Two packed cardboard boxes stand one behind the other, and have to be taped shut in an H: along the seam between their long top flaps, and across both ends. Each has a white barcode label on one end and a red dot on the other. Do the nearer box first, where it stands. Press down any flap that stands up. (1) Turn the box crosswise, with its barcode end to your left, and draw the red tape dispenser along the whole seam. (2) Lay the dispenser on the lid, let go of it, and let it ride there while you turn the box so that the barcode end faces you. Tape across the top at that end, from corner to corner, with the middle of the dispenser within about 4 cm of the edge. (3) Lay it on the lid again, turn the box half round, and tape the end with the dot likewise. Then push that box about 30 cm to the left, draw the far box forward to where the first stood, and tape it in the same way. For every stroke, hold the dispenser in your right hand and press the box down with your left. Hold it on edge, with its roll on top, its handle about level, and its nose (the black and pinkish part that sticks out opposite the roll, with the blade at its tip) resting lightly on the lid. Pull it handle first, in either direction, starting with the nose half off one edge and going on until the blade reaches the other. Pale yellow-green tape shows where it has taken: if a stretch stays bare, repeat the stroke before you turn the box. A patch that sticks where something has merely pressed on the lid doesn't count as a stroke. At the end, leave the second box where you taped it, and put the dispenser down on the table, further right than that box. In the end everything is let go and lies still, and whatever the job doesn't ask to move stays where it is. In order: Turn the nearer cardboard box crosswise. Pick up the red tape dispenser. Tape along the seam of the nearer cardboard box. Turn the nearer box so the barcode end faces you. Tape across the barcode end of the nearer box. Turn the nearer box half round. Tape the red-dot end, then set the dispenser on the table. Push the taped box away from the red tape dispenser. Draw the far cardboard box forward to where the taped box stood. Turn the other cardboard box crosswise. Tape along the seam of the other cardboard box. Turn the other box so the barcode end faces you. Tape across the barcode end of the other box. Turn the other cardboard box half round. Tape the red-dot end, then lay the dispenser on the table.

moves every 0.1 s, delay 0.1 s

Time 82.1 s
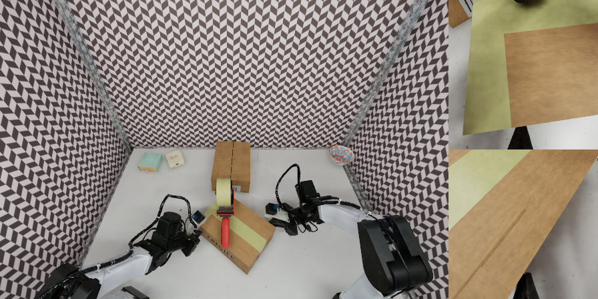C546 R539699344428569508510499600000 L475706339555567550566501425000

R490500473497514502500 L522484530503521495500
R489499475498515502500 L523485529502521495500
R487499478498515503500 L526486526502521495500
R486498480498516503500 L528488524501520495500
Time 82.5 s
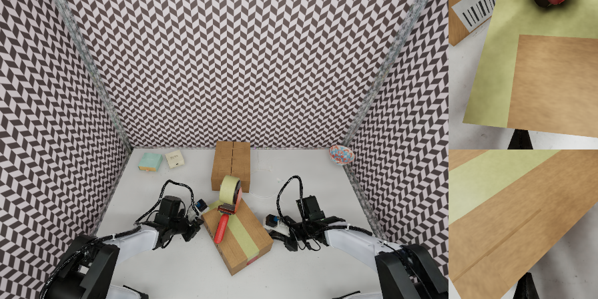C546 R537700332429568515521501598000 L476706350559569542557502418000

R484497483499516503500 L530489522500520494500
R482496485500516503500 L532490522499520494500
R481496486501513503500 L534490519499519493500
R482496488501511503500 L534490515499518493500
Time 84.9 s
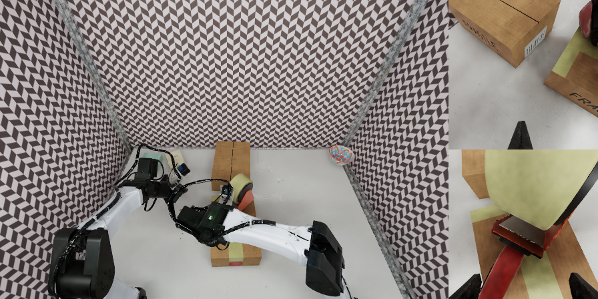C546 R500675343523570568595498469084 L462681370558568544558503418000

R495491513519510496500 L505496499500502497500
R500485510515505498500 L503498499
R502485507512502498500
R501487505510501498500
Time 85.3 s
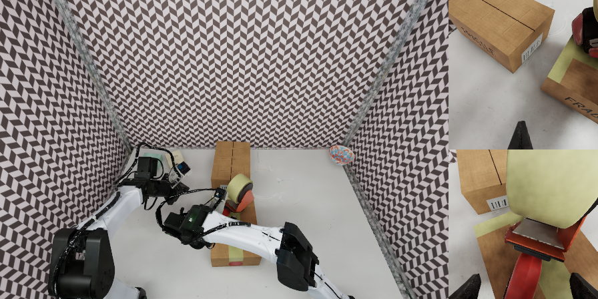C546 R497677346533562571591500458085 L463679370562566543557501418000

R500488505510500498500
R500488505509500497500
R499489505509500498500
R499491504507500498500
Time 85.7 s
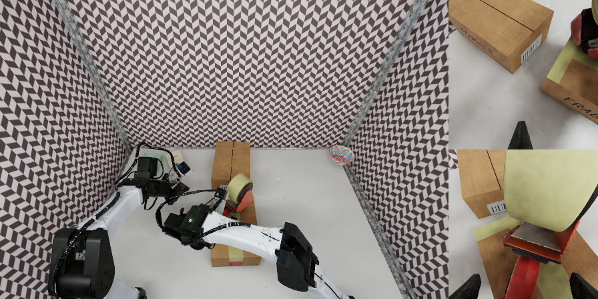C546 R497675346534559573591501458085 L463679370562566543556501417000

R499495504505500498500
R499499503
R500502502
R500502500
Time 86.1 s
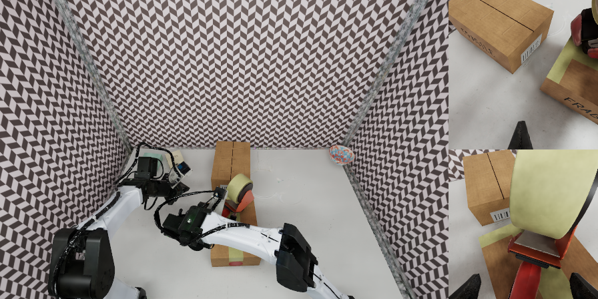C546 R497673347534554576591502458085 L463679370562566543556501417000

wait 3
R498502497499500501500
R495503495498500502500
R491509495498499503500
R488515495498499503500
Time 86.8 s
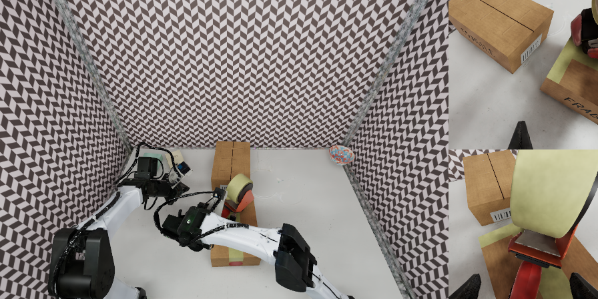C546 R496673347534554577591502458085 L463679370562566543556501417000

R489523501498499503500
R492529506498499503500
R497533510498499502500
R501533512
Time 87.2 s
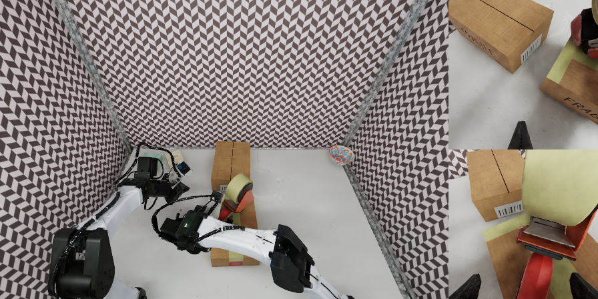C546 R494678346533554577591503459085 L463679370562566543556501417000

R503525512498500501500
R504517512
R504510507498501502496
R505507502
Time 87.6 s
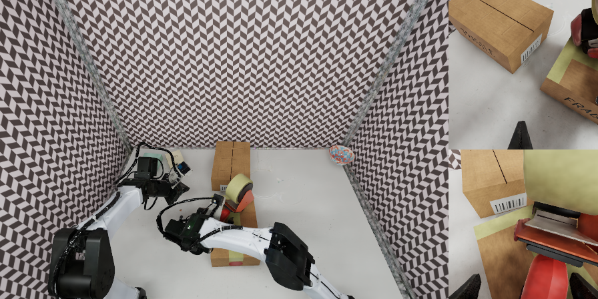C546 R495686349533554577591503459085 L463679370562566543556501417000

R509504497498500501482
R513503495498500501484
R515503492498500502475
R515502491498500502483
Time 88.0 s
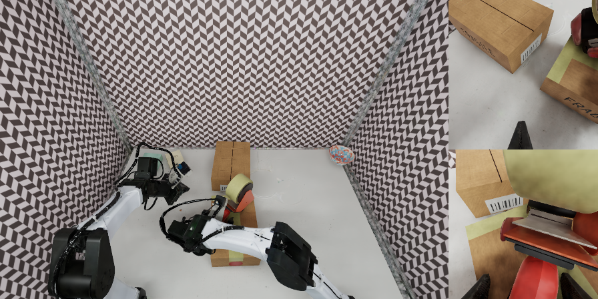C546 R497686348533554577591502459064 L463679370562566543556501417000

R517502491498500502467
R521502491497501500476
R520501492496501499460
R514499495497500500471
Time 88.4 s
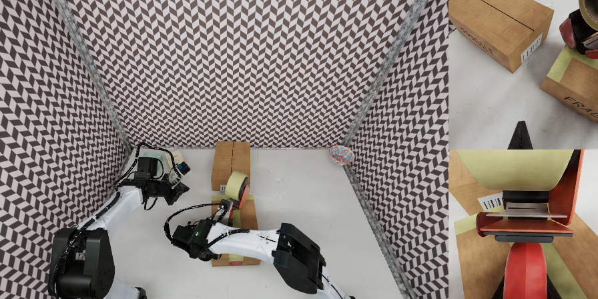C546 R501688345533554578591503459027 L463680370562566543556501417000

R512498496497500500474
R512497496497500500474
R511497496497501499474
R510497497496501499490
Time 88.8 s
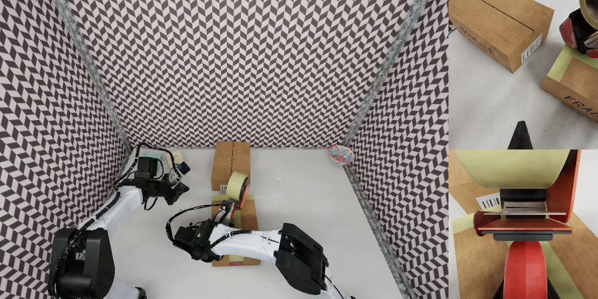C546 R502688345532554578592503460027 L463680370562566543556501417000

R511495497497501498490
R512493497498501498490
R512482500500500497490
R511472502503500497490
R507460504504496499490
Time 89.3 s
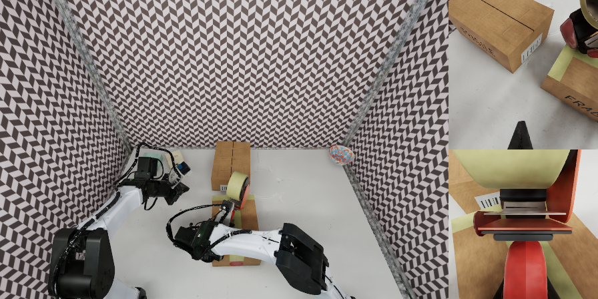C546 R502688344533554577592502460027 L463680370562566543556501417000

R502448506506493501490
R497439502505484503490
R495431499506477504490
R496429494507470505490
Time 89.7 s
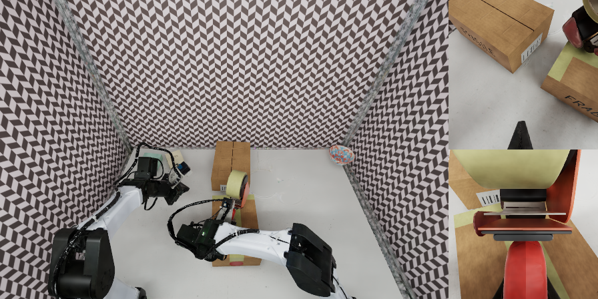C546 R504683343528559576595497468027 L463680370562566543556501417000

R494428492507466506490
R491434488507463507490
R487437487507461508490
R484443486506460509490
